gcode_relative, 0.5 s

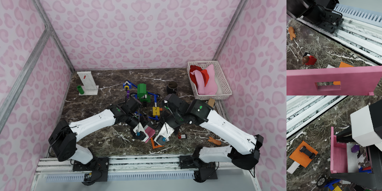R 103 -72 272, 0 51 -86, 52 73 44, 17. L 118 -25 176, -35 -72 -60, -55 67 -49, 72. Camera -178 11 986, 55 -1 -83, -2 -100 0

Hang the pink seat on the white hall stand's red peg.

T1 G91 G1 X-0.1 Y0.3 Z0.0
T2 G91 G1 X24.5 Y45.9 Z-4.2 A-4.7 B3.1 C14.2 S30.7
